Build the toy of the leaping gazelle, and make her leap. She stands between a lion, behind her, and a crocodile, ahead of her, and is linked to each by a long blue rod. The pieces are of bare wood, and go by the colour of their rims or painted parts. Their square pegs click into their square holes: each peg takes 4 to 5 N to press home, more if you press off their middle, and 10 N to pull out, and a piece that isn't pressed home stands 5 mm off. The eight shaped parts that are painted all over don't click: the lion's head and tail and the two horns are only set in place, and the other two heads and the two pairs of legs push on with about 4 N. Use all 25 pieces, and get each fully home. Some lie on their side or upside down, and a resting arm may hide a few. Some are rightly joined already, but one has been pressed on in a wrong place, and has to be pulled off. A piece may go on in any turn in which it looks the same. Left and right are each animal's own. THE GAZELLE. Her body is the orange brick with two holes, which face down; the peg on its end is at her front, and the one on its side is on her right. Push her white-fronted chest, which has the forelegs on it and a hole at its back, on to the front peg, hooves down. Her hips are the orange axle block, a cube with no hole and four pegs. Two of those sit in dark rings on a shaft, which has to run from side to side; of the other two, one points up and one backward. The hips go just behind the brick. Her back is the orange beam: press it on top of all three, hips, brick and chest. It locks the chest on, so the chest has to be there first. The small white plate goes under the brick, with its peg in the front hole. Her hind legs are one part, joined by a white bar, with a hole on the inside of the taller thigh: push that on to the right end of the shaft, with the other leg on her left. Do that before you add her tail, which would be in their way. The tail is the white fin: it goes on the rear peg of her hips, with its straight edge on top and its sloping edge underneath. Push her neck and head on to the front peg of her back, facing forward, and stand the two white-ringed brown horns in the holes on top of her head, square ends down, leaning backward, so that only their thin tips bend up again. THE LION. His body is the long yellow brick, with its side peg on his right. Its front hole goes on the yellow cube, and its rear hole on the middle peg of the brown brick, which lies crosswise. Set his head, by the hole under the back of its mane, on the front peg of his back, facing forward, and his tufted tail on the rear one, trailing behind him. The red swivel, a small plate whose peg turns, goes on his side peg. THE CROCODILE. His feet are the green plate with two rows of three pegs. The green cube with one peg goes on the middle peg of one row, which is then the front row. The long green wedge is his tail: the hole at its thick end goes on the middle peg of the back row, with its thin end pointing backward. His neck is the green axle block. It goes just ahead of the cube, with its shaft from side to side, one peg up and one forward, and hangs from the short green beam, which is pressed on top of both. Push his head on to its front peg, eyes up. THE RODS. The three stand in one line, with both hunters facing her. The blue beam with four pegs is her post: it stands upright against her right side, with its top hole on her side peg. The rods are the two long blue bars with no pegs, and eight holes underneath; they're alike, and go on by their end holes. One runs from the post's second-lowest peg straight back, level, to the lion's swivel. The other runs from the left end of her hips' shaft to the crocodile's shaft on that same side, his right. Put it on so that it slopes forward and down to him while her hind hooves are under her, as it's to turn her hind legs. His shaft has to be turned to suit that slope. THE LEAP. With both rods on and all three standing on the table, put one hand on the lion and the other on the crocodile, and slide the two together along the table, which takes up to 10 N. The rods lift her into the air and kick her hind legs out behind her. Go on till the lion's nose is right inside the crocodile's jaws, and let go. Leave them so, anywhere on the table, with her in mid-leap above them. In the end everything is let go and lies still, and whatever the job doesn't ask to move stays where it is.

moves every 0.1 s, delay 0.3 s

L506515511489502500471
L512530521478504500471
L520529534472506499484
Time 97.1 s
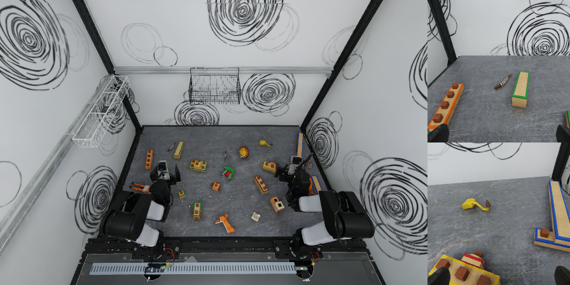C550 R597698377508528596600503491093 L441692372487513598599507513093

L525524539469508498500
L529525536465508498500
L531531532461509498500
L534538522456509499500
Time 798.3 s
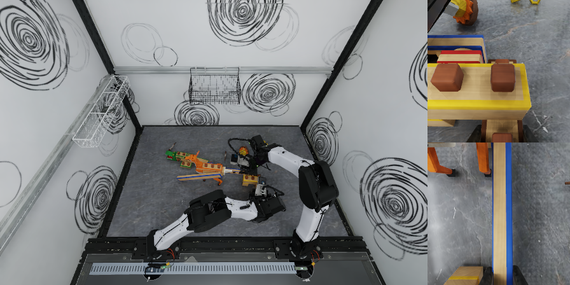C550 R537706371453588508513498599016 L559715353512547588599499487032

R500498502 L502499499
R500499502 L501499499
hold
L502500498
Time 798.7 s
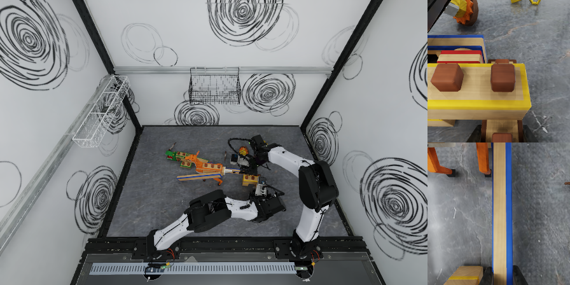C550 R537706371453588508513498599016 L559714353512546588599499487032

L501500498
L501500498
L502500498
L501500498
L501501498
L501501498
L502501498
L501501498
L501501498
L501501498
L502501498
R502502502501500501490 L500503499499501501490
R504504502501500502490 L499505500499500502490
R504506501500500503490 L499508500498500503490
R504508500500500504490 L499510500498500503490
R503508499500500503490 L499510500498500503490
R502508499 L498510500499500503490
R502507499 L498508500
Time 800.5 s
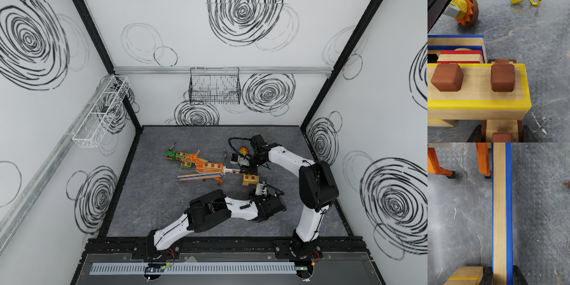C550 R538706371451587508514499599016 L559714353512547587599499487032

R502506499 L498508500
R502507499 L498508500
R502507499 L498508501
R502506499 L498507501
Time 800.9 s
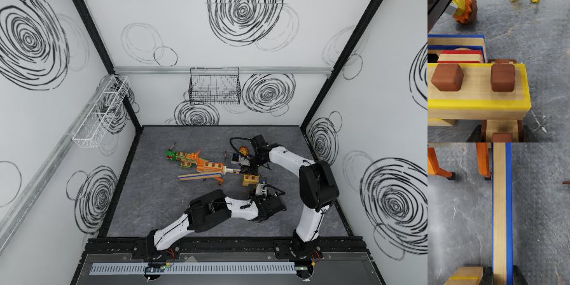C550 R538706371451587508514499599016 L559715353512548587599500487032

R502506499 L497507500
R501506499 L497507500
R501506499 L497507500
R501506499 L497507500
R501506499 L497507500
R501506499 L497507500
R501505499 L497506500
R501503499 L497504500
R501502499 L498502500
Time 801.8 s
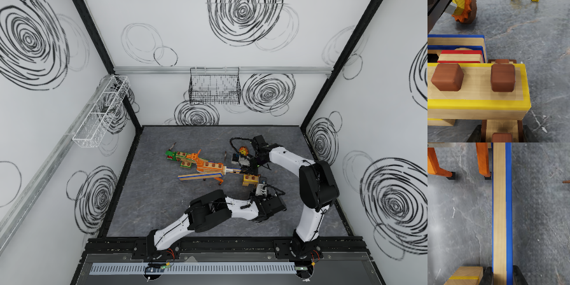C550 R538707371450586508514498599016 L559715353511548587599500487032

R502501499 L498501500
R502501499 L498501500
R502501499 L498502500
R501502499 L498501500
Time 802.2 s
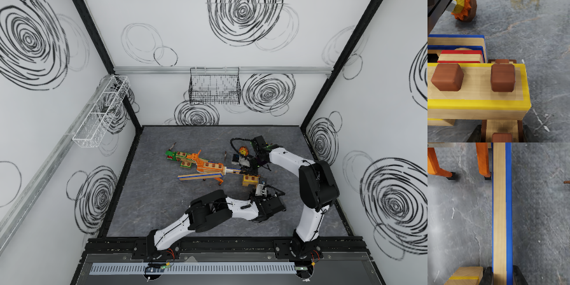C550 R538707371449586508514498599016 L559716353511548587599501487032

R501501499 L498501500
R501502499 L498501500
R501501499 L498502500
R502502499 L498501500
R502502499 L498501500
R502502499500499499514 L498502500500499501534
R501502499500499499512 L498501500500499501534
R502502499501499499510 L498501500500500501524
R505503501502500497500 L501499498
R506505502502501495500 L503498497
R507505503502501495500 L503499496
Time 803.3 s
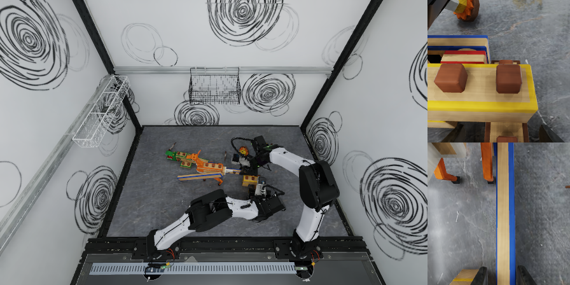C550 R537707371446584506513500599027 L558717354509548587599502488065

R507504504503501494500 L503498496
R513496499501500494500 L500493486500500500500
R519488495499500494500 L498488476
R529476495499499493500 L498478469498501501500
R536465496500498493500 L499467466497503500500
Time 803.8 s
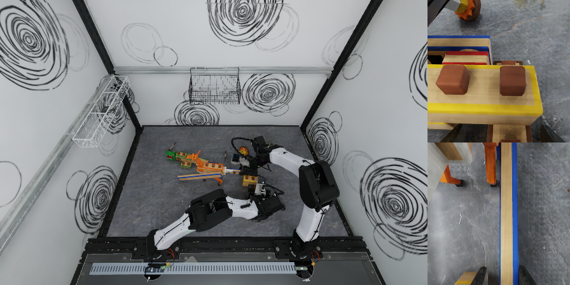C550 R536707370445583506512501599027 L558717354509548587599502489065

R545457501502497493500 L497447481497503498500
R552456503502496494500 L495431499496502495500
R559458503502496493500 L492426517496498485500
R562460500501495493500 L491427530495495477500
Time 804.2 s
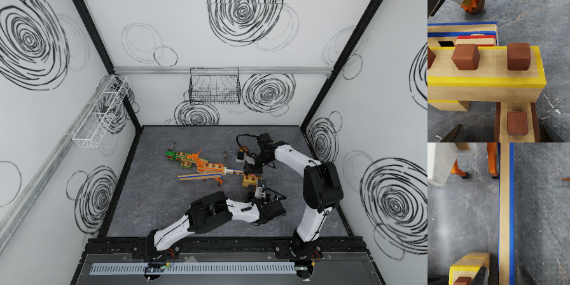C550 R544698370445584504513503599027 L556714348507550586599506488065

R561463498504492491500 L488437540494491467500
R559466497507489489500 L488446544493489460500
R549478498513481483535 L488450546493489455500
R541487501518475477535 L490448547494490452500
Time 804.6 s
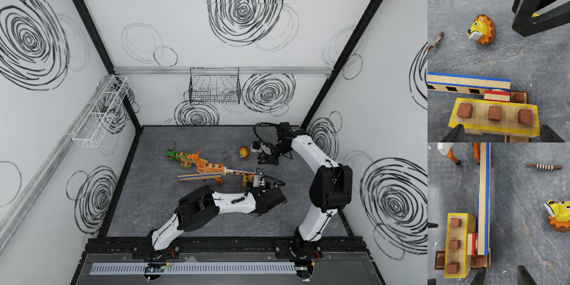C550 R563683376445583511513496599027 L551695359508551586599490497065

R526492491513478479519 L489441545497491451500
R517490482507485483500 L489436543499492451500
R512478467497501493500 L486438540500491454500
R510467456490515500500 L483441538500491457500
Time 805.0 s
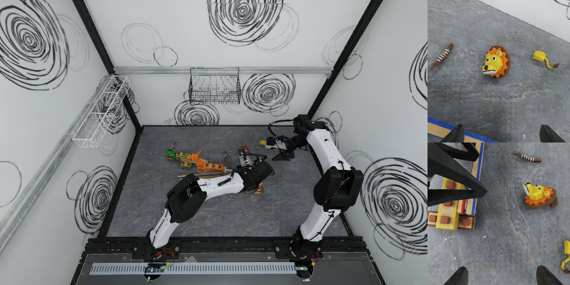C550 R573676377450585516499482598061 L543687376510554584590459515065

R504471462496513497500 L480461539498488464500
R499481471503508492500 L478479539496486470500
R486502486514493482500 L475499538492484477500
R475517499523482473500 L474523536488484484500
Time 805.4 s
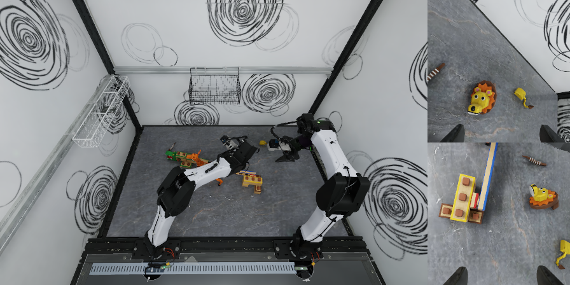C550 R574666369450585518500479598062 L532676395514551585562429533065

R467522506532477468500 L466545525480487494500
R466518511539475467500 L458554513474490501500
R465509511545477470500 L450547498469493505500
R463500512549478474500 L446537488467494507500
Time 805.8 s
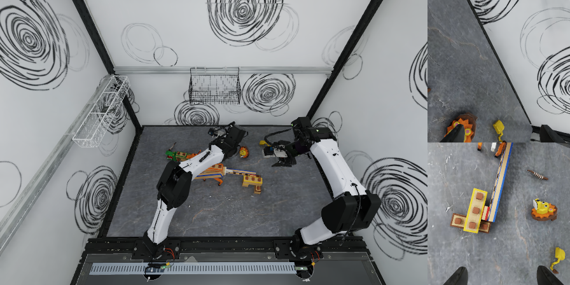C550 R561668362457588522480467592062 L520678411505555583539423550065

R461492507552481478500 L443531476465495507500
R459485503554483482500 L442530467463495507500
R460478494555487488500 L442529456461495506500
R462471488555489494500 L442526450459494505500
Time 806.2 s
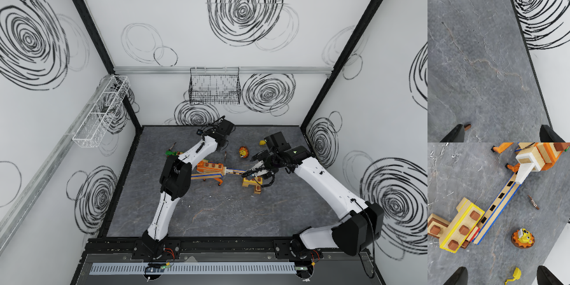C550 R544674356465584540443446562062 L500690416489575565537442573065

R468466478553493501500 L445520444460493502500
R471462472551496508500 L448513441461492501500
R471467475540500515500 L457507446467493499500
R469471482530504522500 L467502455473493497500
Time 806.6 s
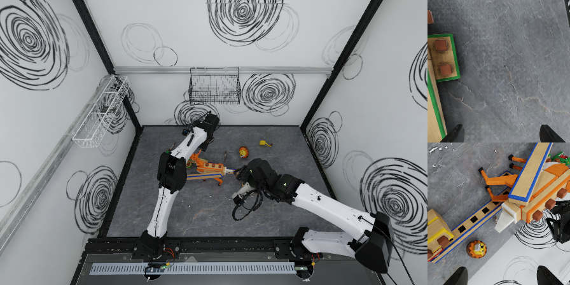C550 R527675344455565561427434516062 L478696410478590536531471591065

R462481505517511525500 L485501468482497497500
R455491522507515526500 L499501479489500497500
R452504535501517526500 L508502484492502497500
R452508539499517528500 L511502487494502497500
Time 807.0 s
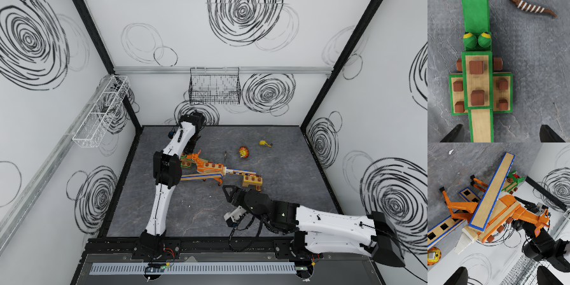C550 R513674331439541568435425487062 L462696401473596512521493598065

R456508542499518530500 L511501488494502497500
R459510541499517530500 L511501489495502497500
R468514537499515524500 L511501489495502497500
R475518535500513519500 L512501489495502497500
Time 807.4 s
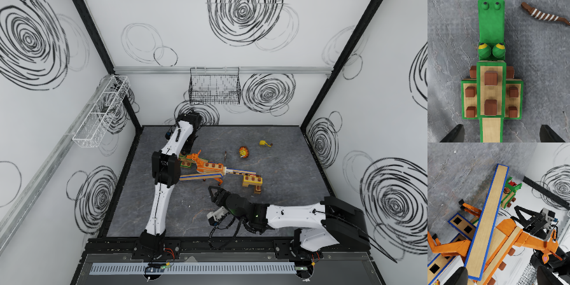C550 R499688338440539570441419495062 L461697400473596510520496598065

R484509532502512513500 L512501489495502497500
R489502530503511509500 L512501489495502497500
R495491523504510508500 L511501489495502497500
R498486517505509507500 L511501489495502497500
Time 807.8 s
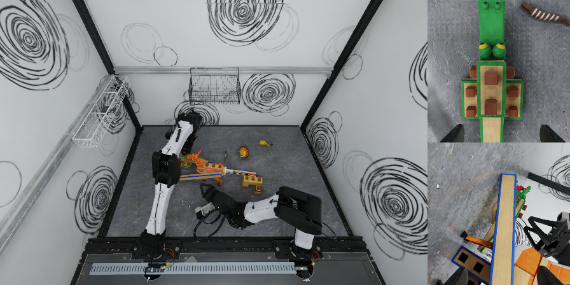C550 R488704347441536572452412505062 L461697400473596509520496598065

R502487513505509506500 L510500490496502498500
R503490511504509504500 L509500492497502498500
R504491511504509504500 L509501492497502498500
R504492511504509503500 L509500492497502498500
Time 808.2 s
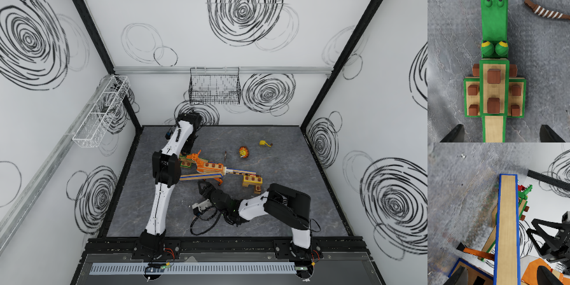C550 R486703350441534573456411505062 L461697399474596508520498598065

R504492511504509503500 L509501492497502498500
R504492511504509503500 L509500493497502498500
R504492511504509503500 L509501492497502498500
R504492511504509503500 L509500492497502498500
R505493511503509503500 L509500493497502498500
R506494509503508502500 L509500493497502499500
R506496507502507501500 L508500493497502499500
R506497506502506501500 L508500493497502499500
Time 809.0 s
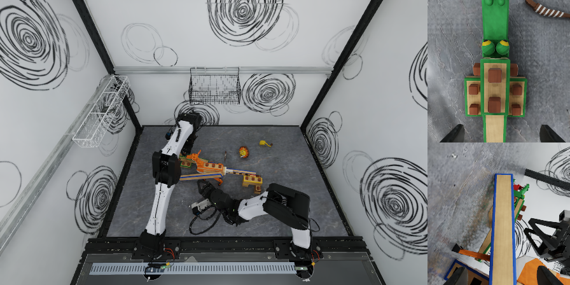C550 R486702351441532574458410505062 L461697399474596508520498598065

R506498505502505500500 L508501493497502499500
R506498505502505500500 L508501493498502499500
R506499505502505500500 L508501493498502498500
R506499505502505500500 L508501493498502499500
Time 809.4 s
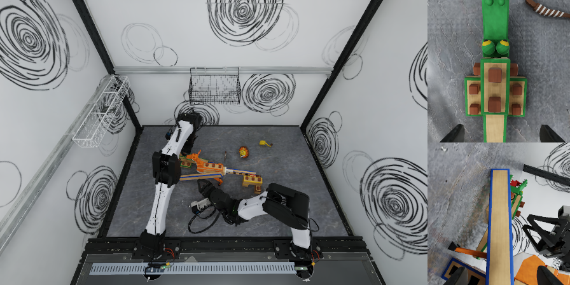C550 R486702352442530575459409505062 L461697399474596507520498598065

R506500505501505499500 L509498494499502498500
R506500505501505499500 L509496495
R506500505501505499500 L509496495
R506500505501505499500 L509496495
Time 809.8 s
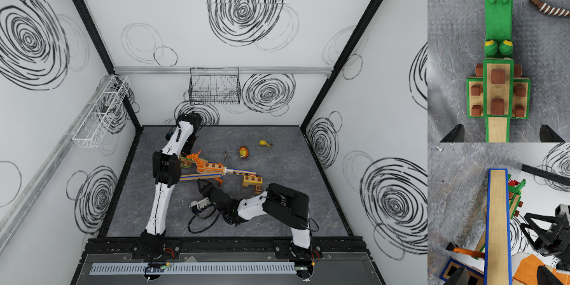C550 R486701352441530575459409505062 L461698399474596506520499598065

R506500505501505499500 L509496495
R506500505501505499500 L509496495
R506500504501504499500 L509496495
R504501503501503499500 L509496495
R503501501 L509496495
R502502501 L509496495
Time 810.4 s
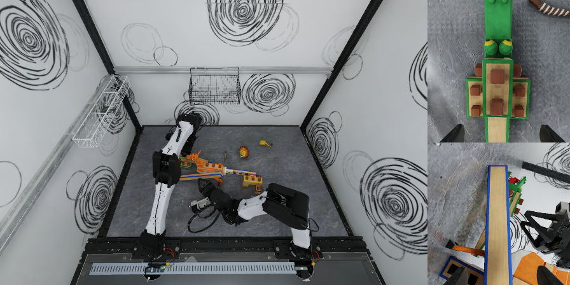C550 R486701353444529577460409505062 L461698399474596506520499598065

R501502500 L509496495
R501502500 L509496495
L508496495
L505495496
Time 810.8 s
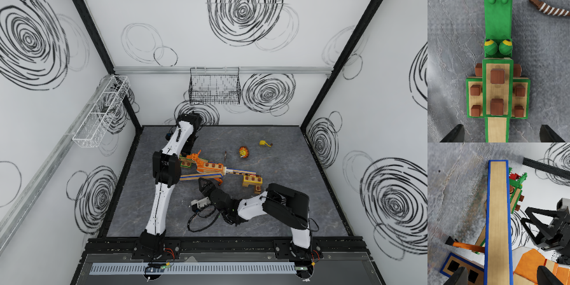C550 R487701353445529578459409505062 L461698399474596506520499598065

L502494498
L500493499
L500492500
L500492500
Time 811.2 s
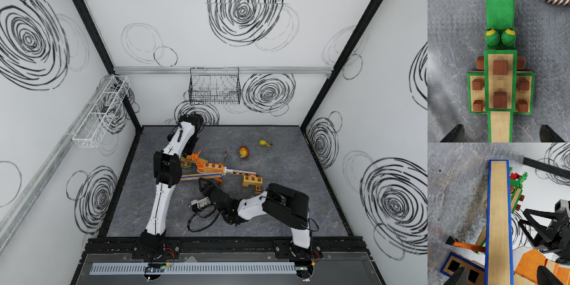C550 R487701353445529578459409505062 L463699397475597505522501598065

L500491500
L500491500
R497502505 L499498501
R493503510501501500500 L498505501
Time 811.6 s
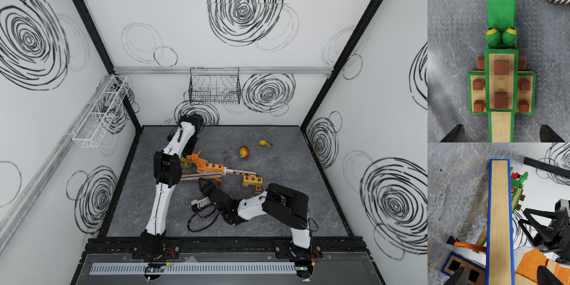C550 R487701353445529578459409505062 L463699397475597504522501598065

R488505516 L496512501
R486505520 L495512503503500499500
R490502516 L497504506505501499500
R491501514 L497501509506501498500
R490500511 L496499508506501498500
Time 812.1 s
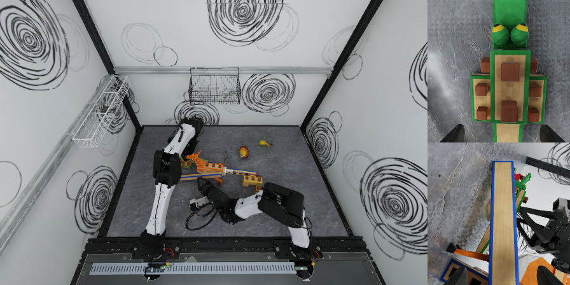C550 R485704356446530579459409506062 L463705395474597501522505597065

R489500511 L495499507505500498500
R490501510 L494499507505500499500
R492501508 L493498507504500499500
R492501507 L492498506504500499500
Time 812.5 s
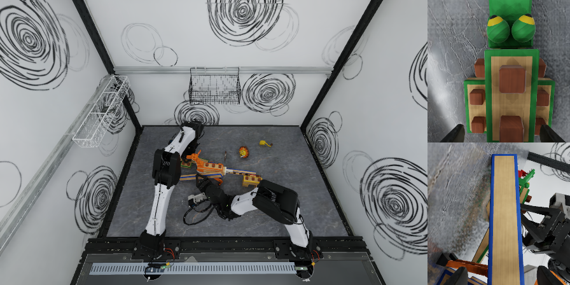C550 R482705362448529580459409506062 L463710396475597502523504597065

R492501507 L492497506504499499500
R492502507 L492498505503499499500
R494503505 L493495505503499499500
R496503503 L494493504503500499500
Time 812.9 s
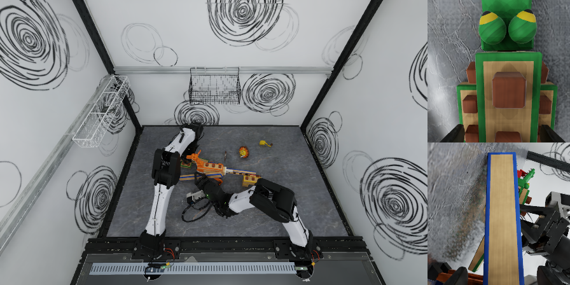C550 R481705364448528580460409506062 L462713396475597503523503597065

R497502501 L494493503
R497501500 L494492502
R497501500 L495491503
R498501500 L495491503
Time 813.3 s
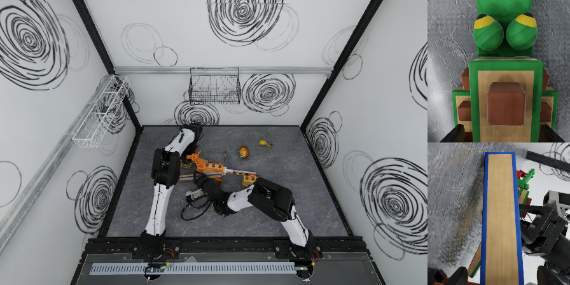C550 R480706366447528580460408506062 L462714397475597504523502597065

R498501500 L494490502
R498502500 L494490502
R498502500 L494491502
R498502500 L495490502
R498501500 L495490502
R498502500 L494490502
R498501500 L494490502
R498501501 L495490502
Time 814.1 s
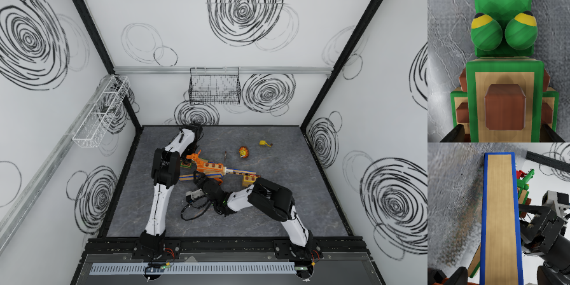C550 R480706366447528580460408505062 L462714397475597504523502597065

R498501501 L495490502
L495490502
R499502500 L494490502
R499503500 L495490502
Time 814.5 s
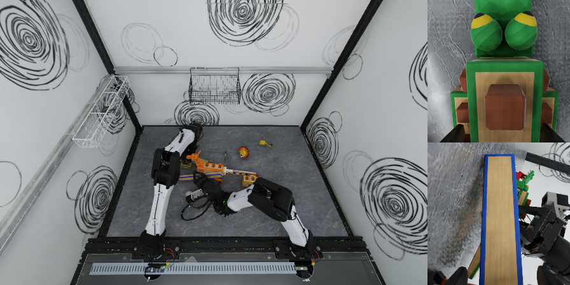C550 R479705366447528580460408505062 L462714397475597504523502597065

R500502500 L495491502
L496492501
L497493501
L497493501
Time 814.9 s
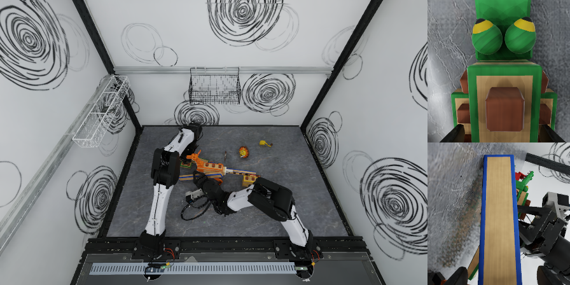C550 R479706366446528580460409505062 L461714397475597504523501597065

L497493502
L497493502
L497493501
L497493502
L497493502
R499500499 L495489502
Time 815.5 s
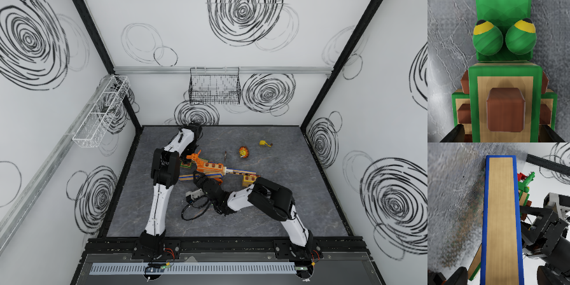C550 R479706366446529579459409505062 L461714397475597504523501597065

R498500497 L494487503
R497500497 L493485503
R498499497 L495487503
R498499498 L497488502
R499499499 L500491501
R499498499 L501493500
R499497499 L501494500
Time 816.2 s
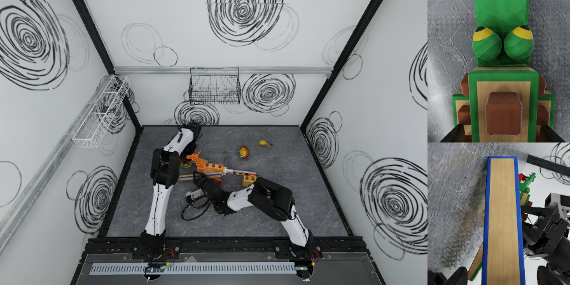C550 R479706366446529579459409505062 L461713397476597504523501597065

R499497499 L502494500
R498497499501500501460 L501494500502500500460
R498497499501501502460 L500494500502500500460
R498497499501501502475 L500494500502500500471
R499499498500500501487 L500494501502500500487
R499498498500500501487 L500494501501500500487
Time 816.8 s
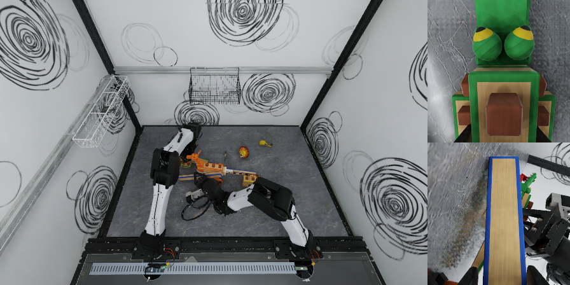C550 R479706366446528579459409505032 L461714397476597505523501597033

R499498498500500501487 L500494501501500501487
R499498498 L500494501
R499498498 L500494501
R499498498 L500494501
R499498499 L500494501
L500493501
L500494501
L500494501
L500494501
L500494501
L500494501
L500494501
L500494501
L500494501
L499494502
L499494502
L499495502
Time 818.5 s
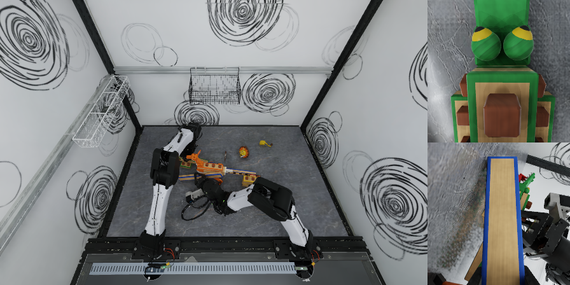C550 R479706366446529579459409505031 L461714397476597504523501597032

L498496501
L498496501
L498496501
L498497501
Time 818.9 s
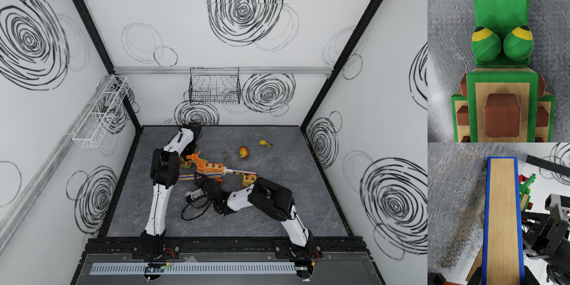C550 R479706366446528579460409505031 L461713397476597505523501597032

L498496501
L498496501
L498497501
L498497501
L498496501
R500498500500500502490 L498489496499500500490
R499497500500500503490 L497482491495502501490
R498496500500500505490 L493472493494510500490
R498495500501500506490 L488467497494518498490
R498494500501499506490 L480474499491532497490
R497494500502499506490 L473479501490543495490
R498496499502499505490 L473485502490552494490
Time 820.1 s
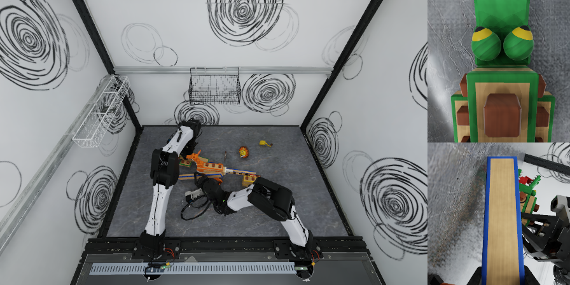C550 R479705366445527579463407506031 L461706397476597505530503595032

R498498499501499503490 L479488503491557493490
L490491503492561493490
L498494502493564493490
L500496502495565493490
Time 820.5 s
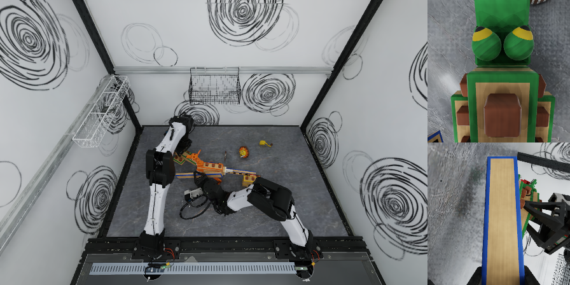C550 R478703366444523580468405505031 L452701398481598503566510574032

L499495503497564493490
R500501498 L497495504499564493490
R500502498 L496495506501564494490
R500502499 L497497506503564494490
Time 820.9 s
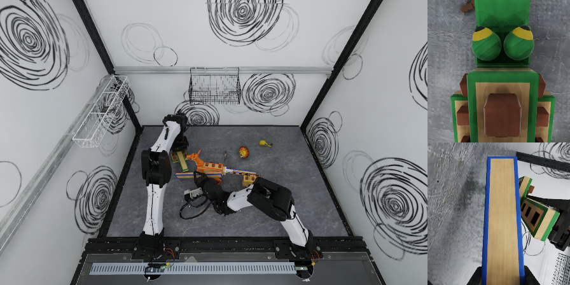C550 R478703366444523580468405505031 L452700397488599503595511530032

R501503499 L498497506504564494490
R501503499 L498497507506564494490
R500503498 L499496509508565494490
R500503498 L499502506508565494490
